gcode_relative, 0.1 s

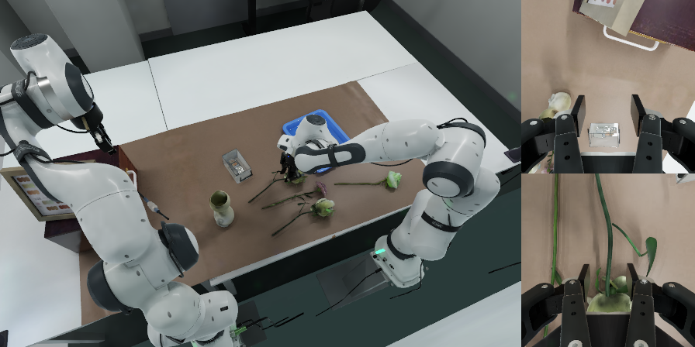R 426 -70 82, -1 27 -96, 100 3 -1, 41. L 515 501 465, -1 0 -100, 98 21 -1, 49. Camera -121 250 1150, 48 -18 -86, -35 -94 0

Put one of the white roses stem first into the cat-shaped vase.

T1 G91 G1 X0.3 Y0.1 Z-1.6 A0.0 B0.0 C0.0 S40.8
T2 G91 G1 X0.0 Y0.0 Z0.0 A0.0 B0.0 C0.0 S48.7
